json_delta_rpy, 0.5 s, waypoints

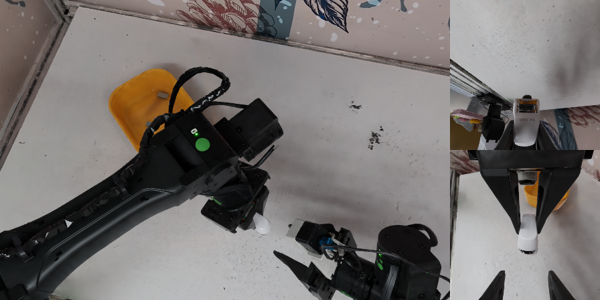R 240 -87 172, 30 79 -53, 93 -37 -1, 48. L 269 -21 174, -17 -43 -89, 93 -37 0, 24. Camera 157 5 760, 35 7 -93, 21 -98 0

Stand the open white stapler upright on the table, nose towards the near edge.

{"right": {"position": {"x": 8.2, "y": 4.4, "z": 13.9}, "rotation": {"roll": 1.0, "pitch": -1.7, "yaw": -0.3}}, "left": {"grip": 0.22}}
